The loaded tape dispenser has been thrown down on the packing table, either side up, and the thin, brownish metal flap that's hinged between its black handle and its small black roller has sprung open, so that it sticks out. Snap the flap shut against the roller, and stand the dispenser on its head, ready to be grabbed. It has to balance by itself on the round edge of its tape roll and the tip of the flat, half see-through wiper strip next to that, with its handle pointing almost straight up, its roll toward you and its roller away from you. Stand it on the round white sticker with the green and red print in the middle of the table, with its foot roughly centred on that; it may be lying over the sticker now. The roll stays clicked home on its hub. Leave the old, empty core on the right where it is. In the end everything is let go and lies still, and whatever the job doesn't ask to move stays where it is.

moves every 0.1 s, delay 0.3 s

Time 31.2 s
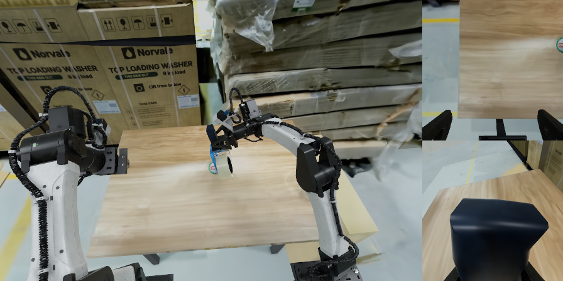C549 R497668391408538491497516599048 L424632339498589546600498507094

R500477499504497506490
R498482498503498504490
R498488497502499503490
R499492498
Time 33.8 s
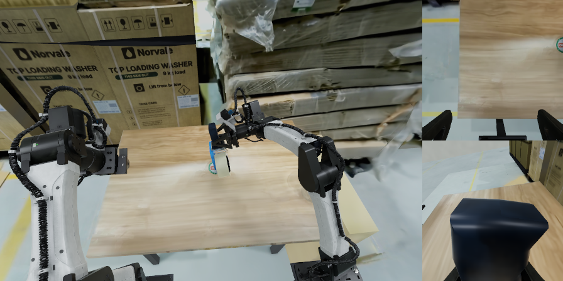C549 R498666391404527490493515599048 L424632339498589546600498507094

R502486503504499512490
R502488503503499512490
R502491504504499509490
R502496504504500507490
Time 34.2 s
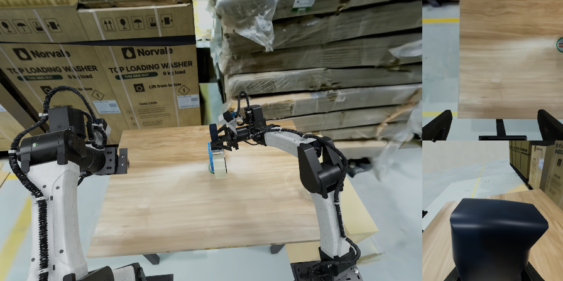C549 R498666391402517490492514599048 L424632339498589546600498507094

R502498505504500504490
R502505505503501502490
R502509506
R502512506
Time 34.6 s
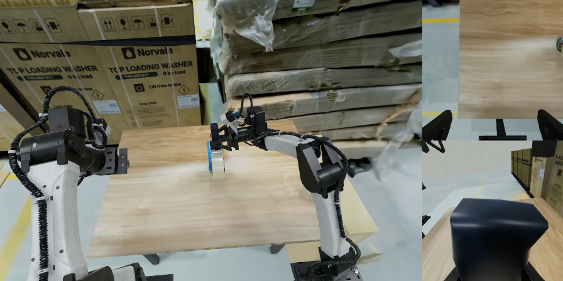C549 R497664390401510488490511599048 L424632339498589546600498507094

R502515506
R502518507
R502518507
R502520507
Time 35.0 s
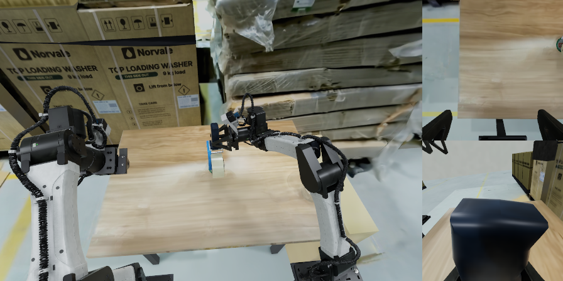C549 R497664390401510488489510599048 L424632339498589546600498507094

R502524507
R502525508
R502527508
R502529509
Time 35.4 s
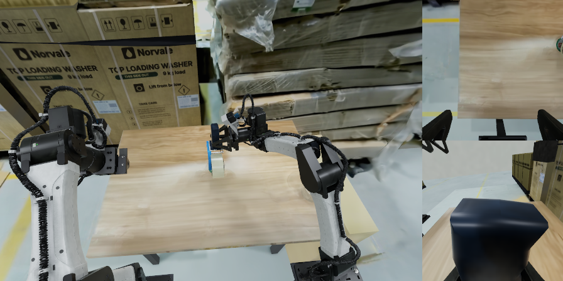C549 R498664390401509488489509599048 L424632339498589546600498507094

R502531508498502499490
R502531509497502499490
R501531509497503498490
R501531509497503498490
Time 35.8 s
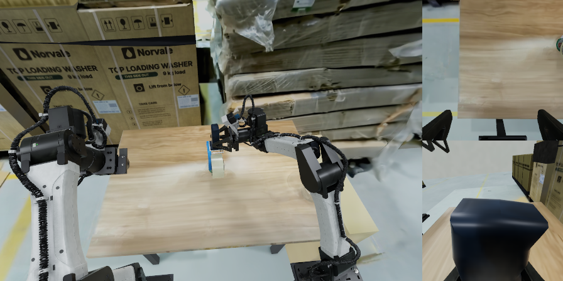C549 R498664389401508488488507599048 L424632339498589546600498507094

R501532509496503498490
R501532509496503498490
R501531510496503498490
R501530509496503497490
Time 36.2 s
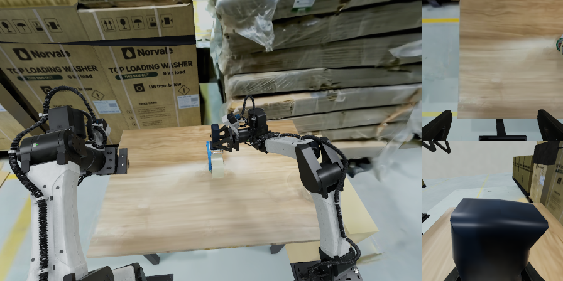C549 R498664389401508487488506599048 L424632339498589546600498507094

R501523507497502498490
R501521506497502497490
R500521505496502497490
R500500500500500500490
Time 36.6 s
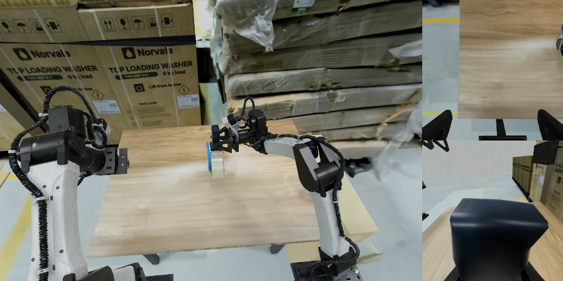C549 R498666390401507488488506599048 L424632339498589546600498507094

hold
hold
hold
R500501500500500500540
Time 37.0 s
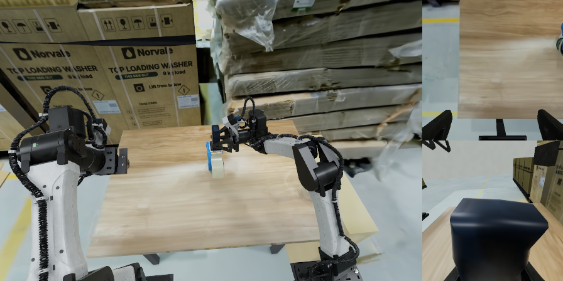C549 R498666390401506487487506599048 L424632339498589546600498507094

R500501500500500500540
R500501500500500500536
R500499499500500500505
R499497499
R499497499
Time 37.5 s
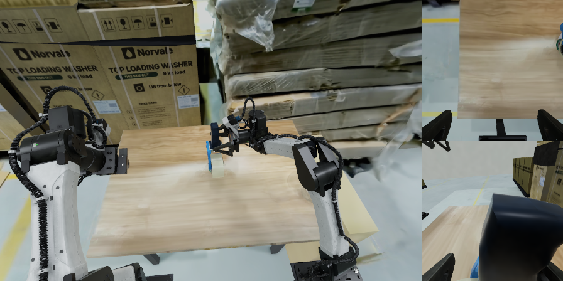C549 R498667391401507487487506599088 L424632339498589546600498507094

R499498499
R500498499
R502497500500500499500
R505496501
R513495502500500496500
R519493504500500494500
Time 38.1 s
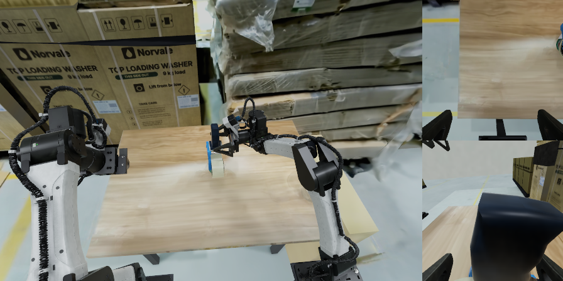C549 R498667391401507487487505599089 L424632339498589546600498507094

R527486505500501492500
R530476504502501492500
R536468502499504490500
R539460500498508487500
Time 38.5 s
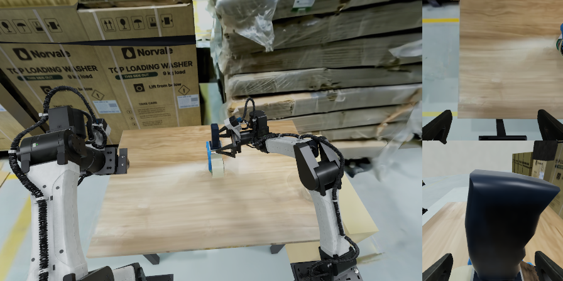C549 R504671393401513489490507599089 L424632339498589546600498507094

R545453500495515483500
R550450500493520481500
R551453497491523480500
R550457495489524481500
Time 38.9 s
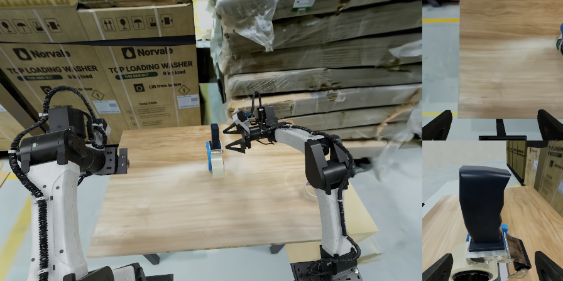C549 R514667396403523496499511599089 L424632339498589546600498507094

R543465492489521484500
R537471490489519487500
R527476490491515490500
R520478489493511493500
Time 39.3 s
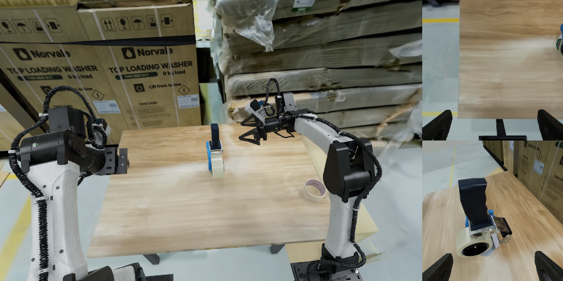C549 R530657397410541515524516596089 L424632339498589546600498507094

R513479490496508496500
R509478490497505498500
R506477491499503499500
R504477491
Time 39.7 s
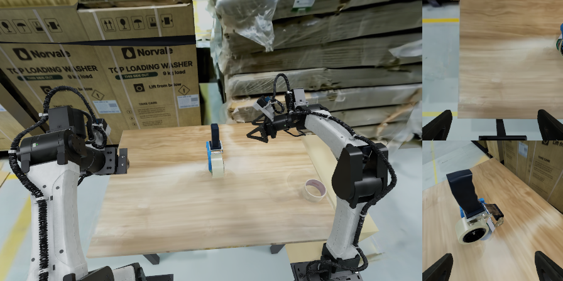C549 R536656397417551522537520591089 L424632339498589546600498507094

R503476491
R502475492
R502474493
R502476494
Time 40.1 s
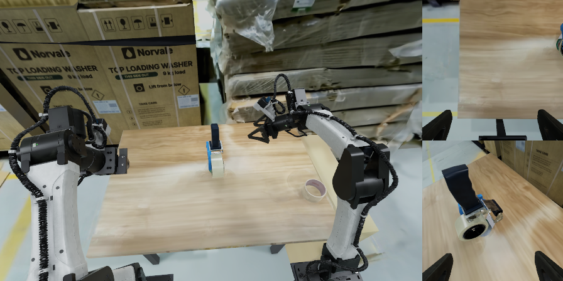C549 R537657396418553522538522590089 L424632339498589546600498507094

R501482496
R501492498
hold
R499504501
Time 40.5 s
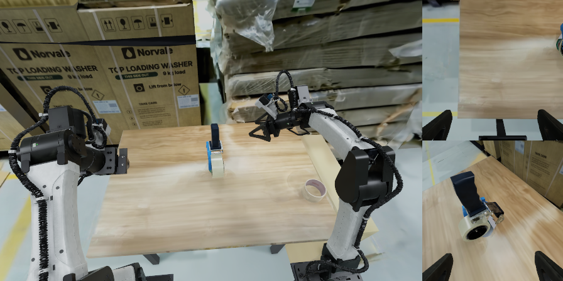C549 R538650394418552524539519590089 L424632339498589546600498507094

R499504501
R499504501
R499504501
R499503501
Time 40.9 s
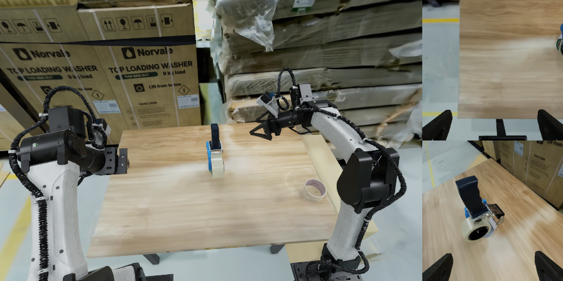C549 R538649394418552524539520590089 L424632339498589546600498507094

R499503501
R499503501
R499503501
R499503501
R499503501
R499503501
R499503501
R500503501
R499503501
R499503501
R500503501
R499503501
R500502501
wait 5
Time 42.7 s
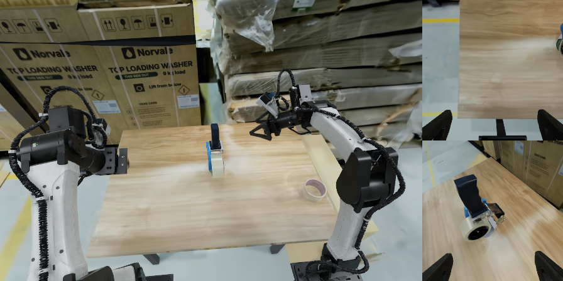C549 R538650394418552524539521590089 L424632339498589546600498507094

hold
hold
hold
hold
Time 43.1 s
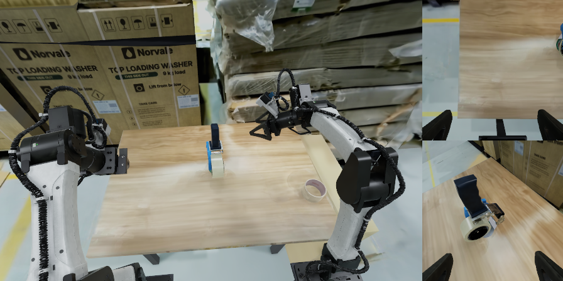C549 R538650394418552524539521590089 L424632339498589546600498507094

done
